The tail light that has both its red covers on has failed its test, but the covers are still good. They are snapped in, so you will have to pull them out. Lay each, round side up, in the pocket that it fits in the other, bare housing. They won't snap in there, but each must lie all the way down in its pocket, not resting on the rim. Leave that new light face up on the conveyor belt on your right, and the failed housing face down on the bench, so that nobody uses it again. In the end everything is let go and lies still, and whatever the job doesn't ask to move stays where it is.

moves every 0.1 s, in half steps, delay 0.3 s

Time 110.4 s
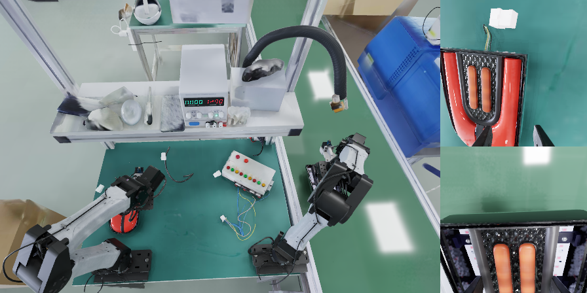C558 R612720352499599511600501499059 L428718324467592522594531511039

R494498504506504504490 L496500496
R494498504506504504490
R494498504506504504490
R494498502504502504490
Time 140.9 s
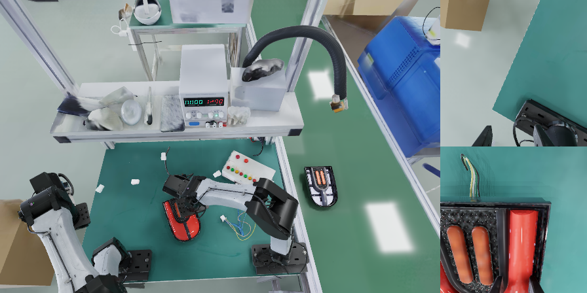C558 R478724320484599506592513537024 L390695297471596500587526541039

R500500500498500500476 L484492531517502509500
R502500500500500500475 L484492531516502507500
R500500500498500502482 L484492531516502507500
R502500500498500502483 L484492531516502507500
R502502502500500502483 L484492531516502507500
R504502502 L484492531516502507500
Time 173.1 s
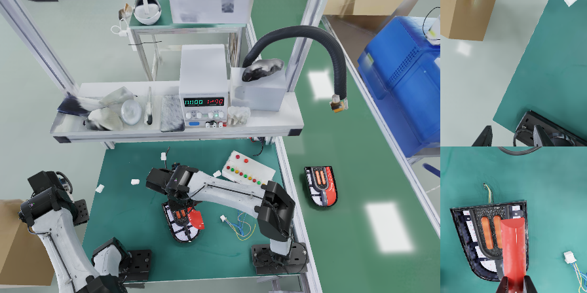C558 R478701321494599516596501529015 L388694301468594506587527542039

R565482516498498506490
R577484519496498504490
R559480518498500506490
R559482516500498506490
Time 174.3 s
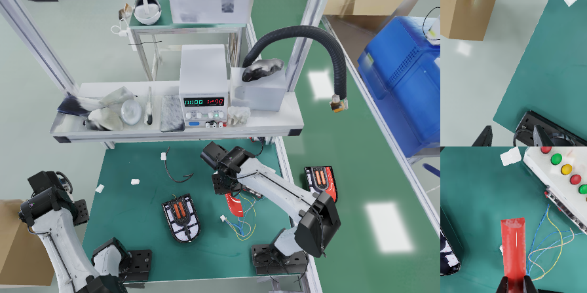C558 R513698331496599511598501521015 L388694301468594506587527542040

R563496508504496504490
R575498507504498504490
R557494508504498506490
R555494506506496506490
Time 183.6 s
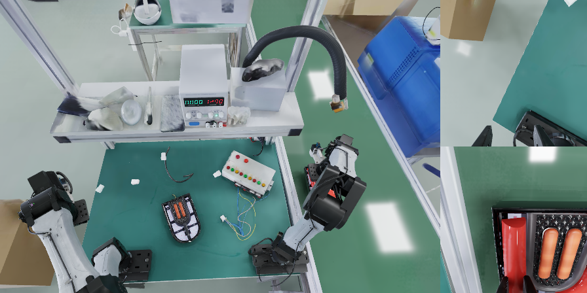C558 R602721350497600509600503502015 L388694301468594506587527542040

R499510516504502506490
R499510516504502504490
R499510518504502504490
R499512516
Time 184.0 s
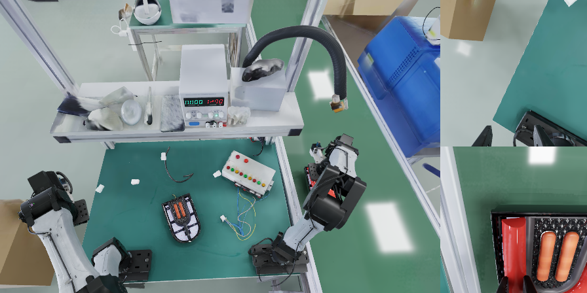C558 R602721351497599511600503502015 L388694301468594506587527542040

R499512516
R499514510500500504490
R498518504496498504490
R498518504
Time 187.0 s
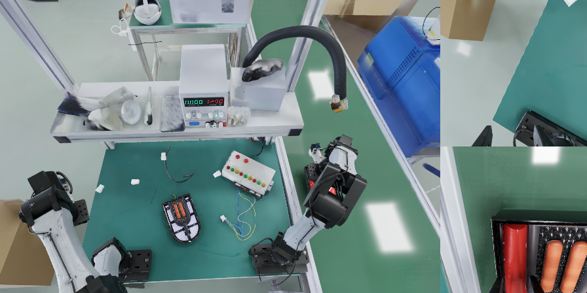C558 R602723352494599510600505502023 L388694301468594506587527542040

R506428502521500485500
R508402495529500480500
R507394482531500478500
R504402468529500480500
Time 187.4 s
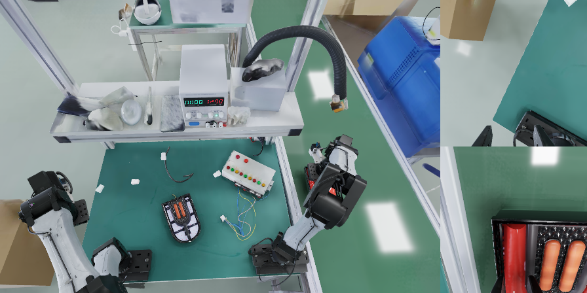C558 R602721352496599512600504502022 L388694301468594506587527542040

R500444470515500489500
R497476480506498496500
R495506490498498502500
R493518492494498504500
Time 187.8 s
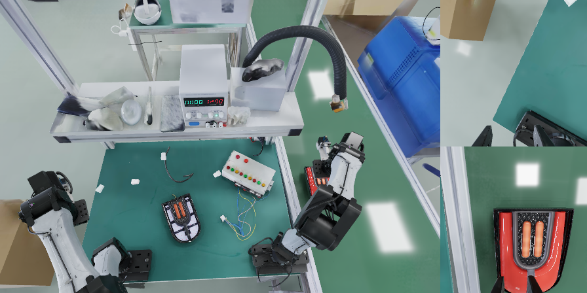C558 R604704350508595529600492501022 L388694301468594506587527542040

R495522492492498505500
R495520492494500502500
R495514492
R497508492
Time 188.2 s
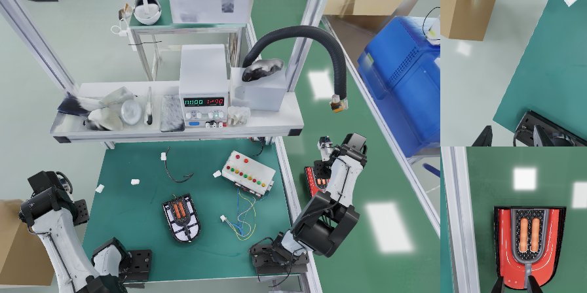C558 R603703350508595531600491501022 L388694301468594506587527542040

R500504494
R500502496
R500504496
R500502496
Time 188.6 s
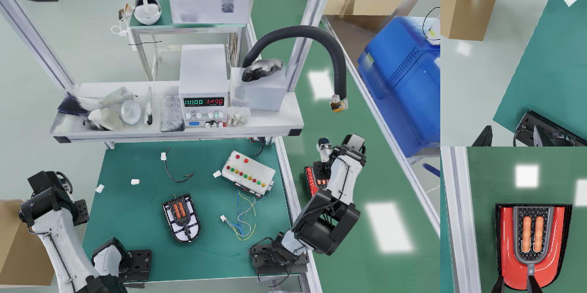C558 R603705349507596529600492502022 L388694301468594506587527542040

R500502496
R500502496
R500504496
R500504496
R500504496
R500502496
R500502496
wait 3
R471500492496496506540
R441502486495494512540
R416500478493492518540
R427496481495494516533
R426494479495496520523
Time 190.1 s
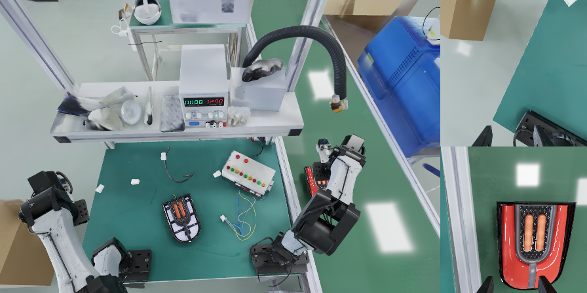C558 R602706348506596527600493502051 L388694301468594506587527542040

R420496477493496522507
R404500474492494527500
R424496479493496520500
R424496475493496520500
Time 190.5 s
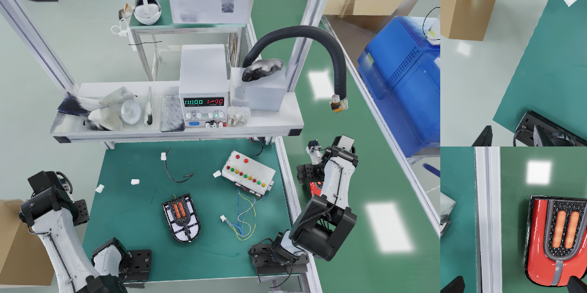C558 R592706346498597525600501508093 L388694301468594506587527542040

R420496473491496523500
R404496470490494527500
R426496475491496523500
R426496473491498523500
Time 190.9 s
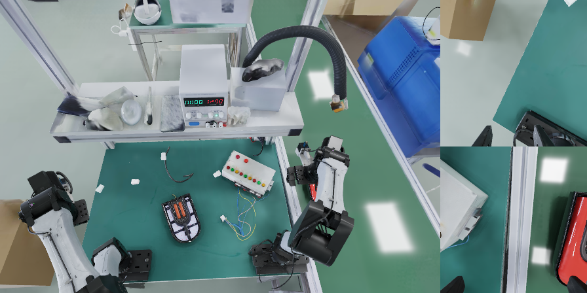C558 R580706344488597522599510512094 L388694301468594506587527542040

R420494471490498525500
R402494468490494527500
R424492473491496523500
R426494471489498523500
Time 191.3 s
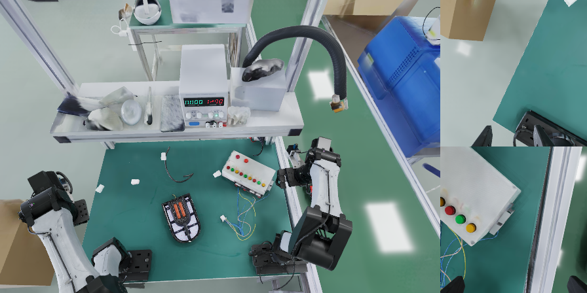C558 R569706341478596518597519516094 L388694301468594506587527542040

R422492471488498525500
R406494466486494527500
R426492471489496523500
R428492471488496525500
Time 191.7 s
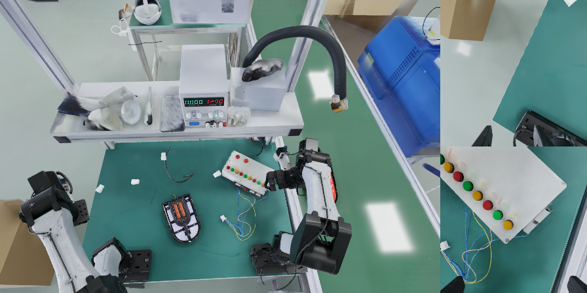C558 R557706338468594513594529520094 L388694301468594506587527542040

R422490471488496525500
R408492466484492529500
R428492473487496523500
R430492479488498525500
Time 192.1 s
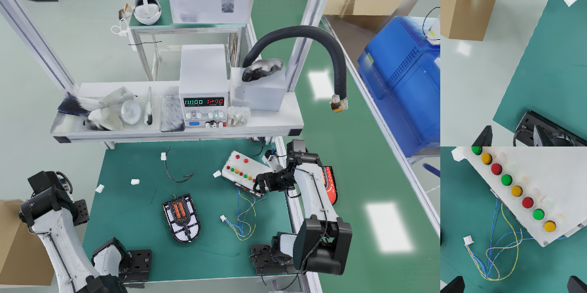C558 R546706335458591507589539523094 L388694301468594506587527542040

R423492481488496527500
R406494476486490529500
R402496476482490531500
R400498481480490533500
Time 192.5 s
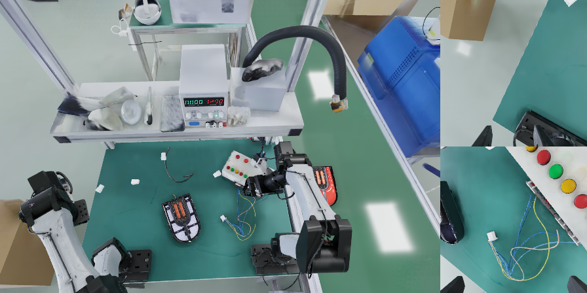C558 R535706331449586499583550526094 L388694301468594506587527542040

R405498484480492531500
R403494486480490531500
R401490489480490531500
R405490492482490531500
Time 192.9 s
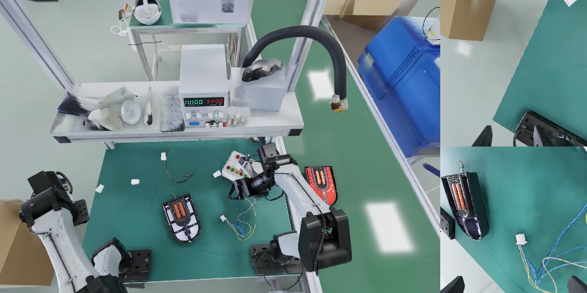C558 R521707327439578488573562528094 L388694301468594506587527542040

R404486496482490531500
R400482503482488531500
R400478505482486531500
R403476515484486531500
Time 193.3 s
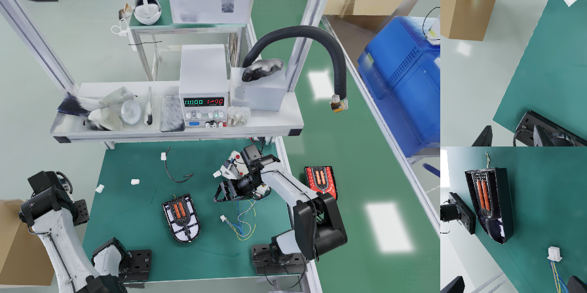C558 R507708324431569476563573527094 L388694301468594506587527542040

R413476518486488529500
R425480519488488525500
R437482514487488521500
R455482509491492517500
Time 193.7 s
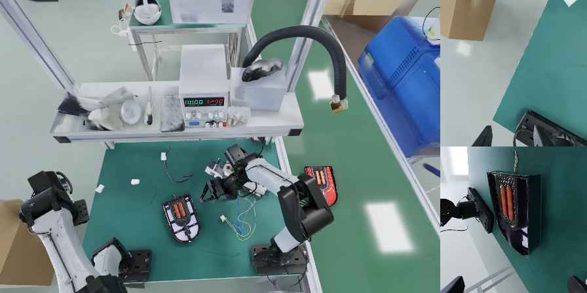C558 R493709324427558464553582524094 L388694301468594506587527542040

R466490504493494513500
R474496504495494510500
R474500506493494509500
R474502506494494506500
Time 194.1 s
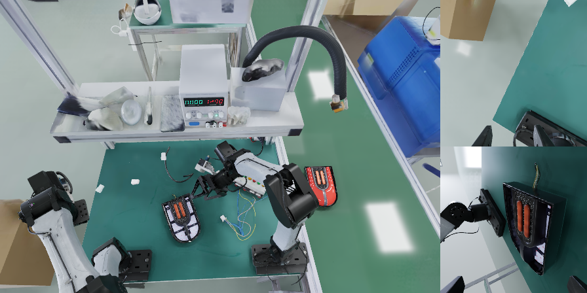C558 R485709326425551458545586523094 L388694301468594507587527542040

R476500504497494508500
R476500504497494508500
R478500503497494510500
R480498503499494508500
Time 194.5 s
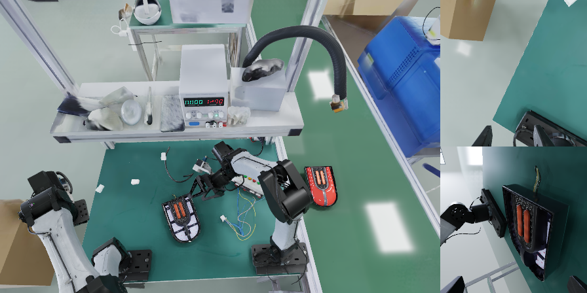C558 R483711327425549455545587521094 L388694301468594507587527542040

R484492501501494508500
R486488501501496508500
R488488501501496508500
R490490501498496506500
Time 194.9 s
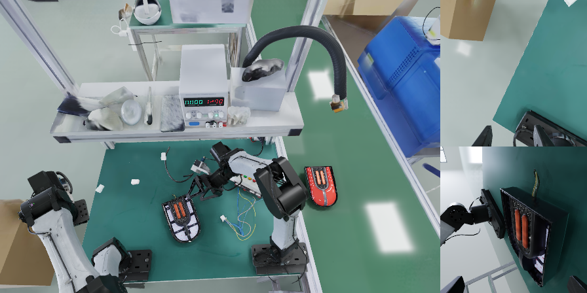C558 R482713328425548454543588520094 L388694301468594507587527542040

R490490501498496506500
R490490501498496506500
R490490499498498506500
R492492497496498506500
R492490499496498506500
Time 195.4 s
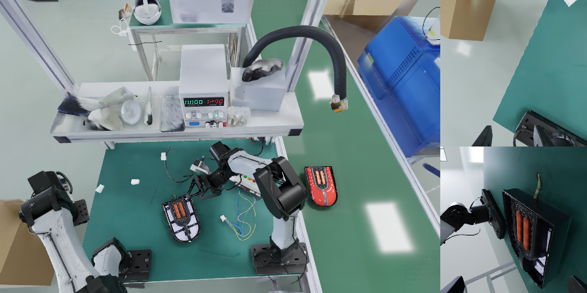C558 R481713328425548454542588522094 L388694301468594507587527542040

R492492497496498504500
R492492497496498504500
R492492497
R492492497
R492492497
R492492497
R492492497
R494494498
R494494500
R496496502
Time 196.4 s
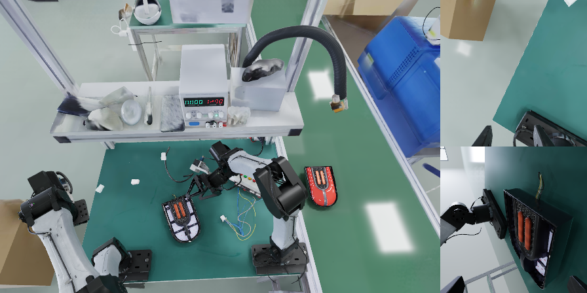C558 R481712328425547454542588521094 L388694301468594507587527542040

R496498502
hold
hold
hold
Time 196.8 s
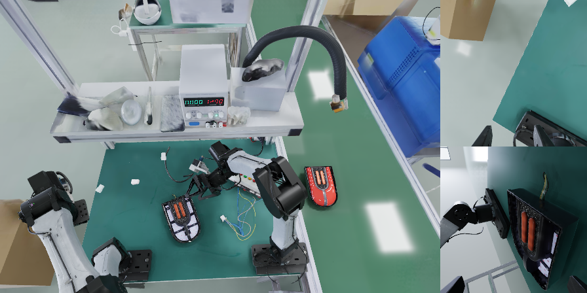C558 R480712328424545453540589521094 L388694301468594507587527542040

hold
R492524497500498500500
R489552491500496500500
R483570483500494500500
R485574479
R489554485
R483532485
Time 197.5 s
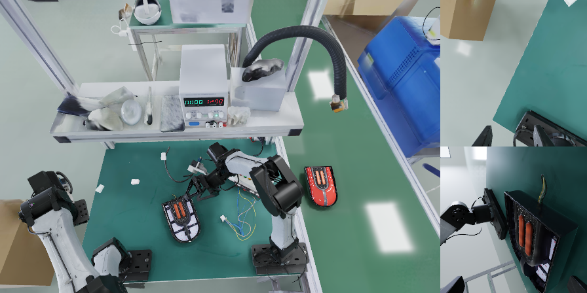C558 R478715327425545452539589522094 L388694301468594507587527542040

R477516487
R477512484
R485510489
R489508493
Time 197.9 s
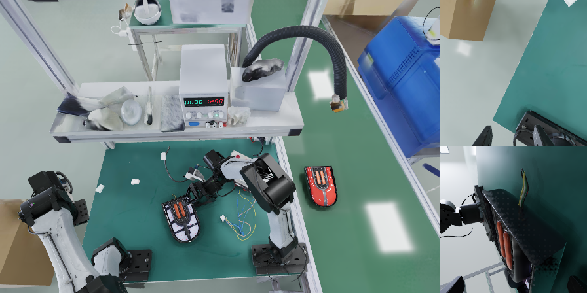C558 R476723324426545450539589522094 L388694301468594507587527542040

R491508493
R491508489
R491508489
R489506491
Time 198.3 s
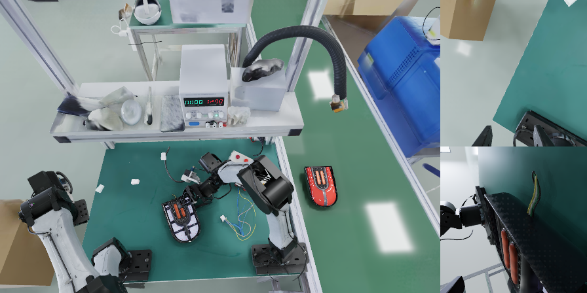C558 R472724322426544450538590522094 L388694301468594507587527542040

R491506493
R496506494
R500506496
R504504498
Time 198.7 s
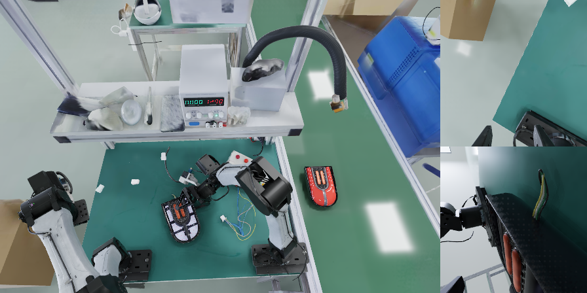C558 R470724321426544449538590521094 L388694301468594507587527542040

R504504498
R504504498
R504504498
R504504498
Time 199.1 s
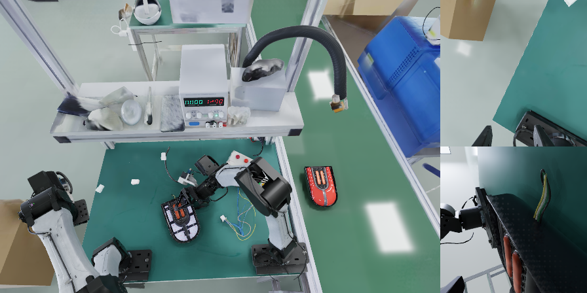C558 R469724320426544449539590521094 L388694301468594507587527542040

R504504498
R504504498
R504502498
R504500500
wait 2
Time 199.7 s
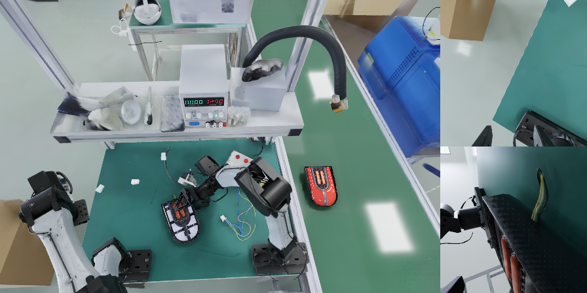C558 R469725320426544450539590521094 L388694301468594507587527542040

hold
hold
hold
hold
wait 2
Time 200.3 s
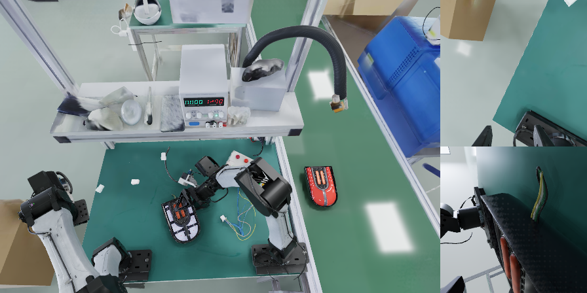C558 R469725320426544450539590521094 L388694301468594507587527542040

hold
hold
R500500500500498500460
R500500500498498500460
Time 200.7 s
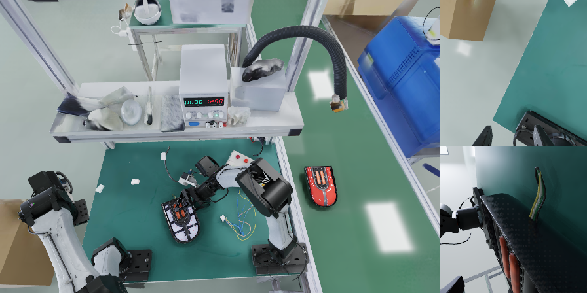C558 R470725320426545451540589522094 L388694301468594507587527542040

R498498500500498502460
R496494502500498504460
R496494502500498504460
R496496502500498504462
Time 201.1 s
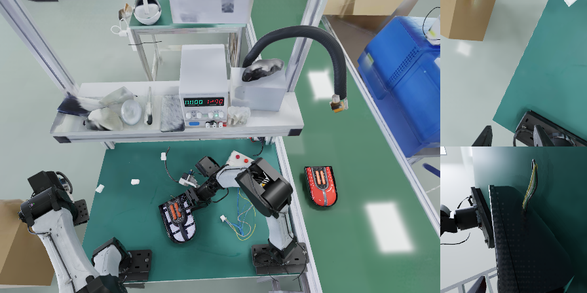C558 R470726320427546450541588521050 L388694301468594507587527542040

R494494502500498504462
R494494502500498504462
R494470502
R494444502
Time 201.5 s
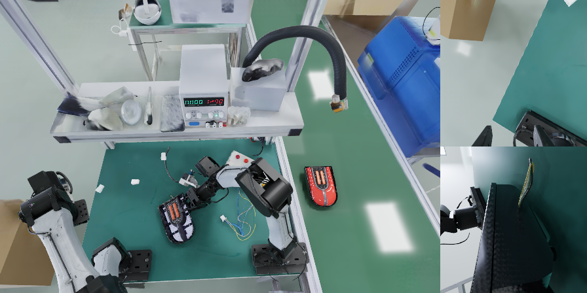C558 R470726319427547450542588521038 L388694301468594507587527542040

R494422504
R488404507503500508490
R479402509505514508490
R471408510502528506490
R457424511500538504490
R445438516500544504490
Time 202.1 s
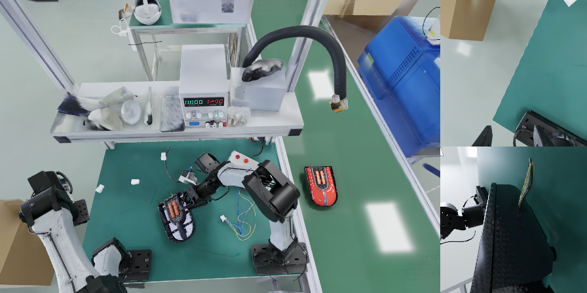C558 R471717320427548452544587521038 L388694301468594507587527542040

R431452523500548504490
R424454529503552508490
R418452530503554512490
R414450532505554516490
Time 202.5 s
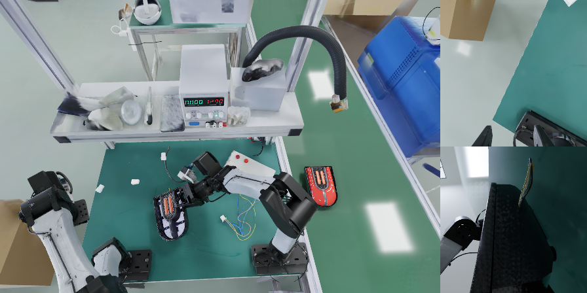C558 R467709319422551465549586515038 L388694301468594507587527542040

R410446528507556520490
R407444524508556524490
R430448527546520527490
R452454531584484524490
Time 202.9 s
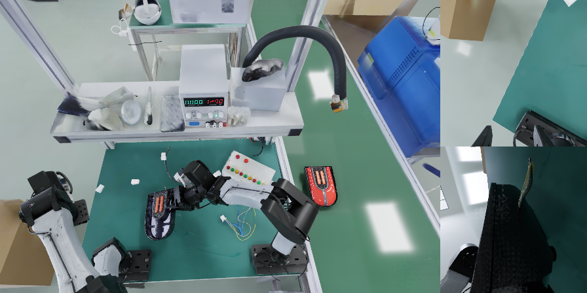C558 R458708318418555483556583503038 L388694301468594507587527542040

R468462536618456520490
R474466532637440517490
R476466524645430514490
R475468520649424514490
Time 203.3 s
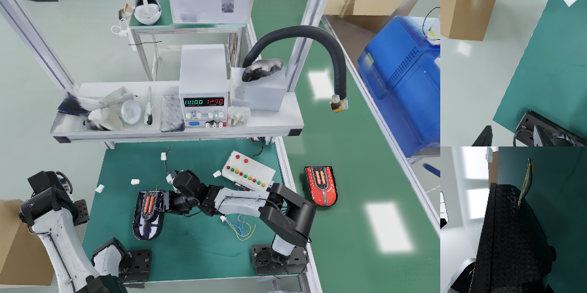C558 R451706317416554497553583516038 L388694301468594507587527542040

R475468518651422514490
R475466518653420514490
R475466516653420512490
R475468516653420512490
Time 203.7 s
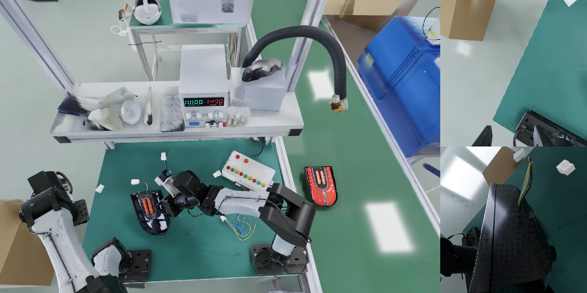C558 R451705318416554500535554576038 L388694301468594507587527542040

R475466516653420512490
R475466516653420512490
R475468516653420512490
R475466516653420512490
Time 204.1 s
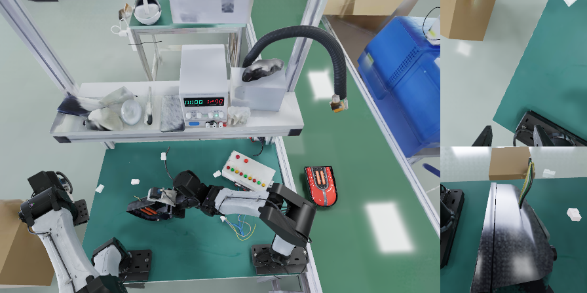C558 R450705318416555500496493600038 L388694301468594507587527542040

R475466516651420512490
R477468514651420512490
R477498514611440513490
R477522514573462515490
